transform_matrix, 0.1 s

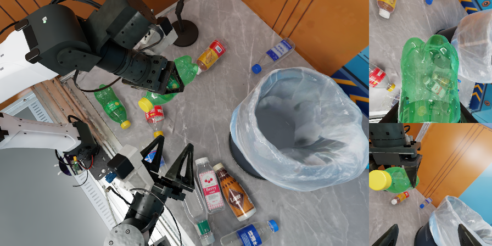R 190 86 293, 89 46 4, 36 -74 57, 75. L 271 203 269, 48 -37 -80, 30 -79 54, 58. Camera 148 -1 747, 18 23 -96, 77 -63 0
right matrix: -0.292 0.358 0.887 0.190 0.489 -0.741 0.460 0.086 0.822 0.568 0.041 0.293; gripper: 0.075
left matrix: 0.824 0.300 0.480 0.271 0.499 -0.785 -0.366 0.203 0.267 0.542 -0.797 0.269; gripper: 0.058

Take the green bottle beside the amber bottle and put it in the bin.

right matrix: -0.318 0.364 0.875 0.174 0.511 -0.712 0.482 0.114 0.798 0.601 0.040 0.298; gripper: 0.074
left matrix: 0.785 0.366 0.500 0.265 0.571 -0.741 -0.353 0.209 0.242 0.563 -0.790 0.280; gripper: 0.052
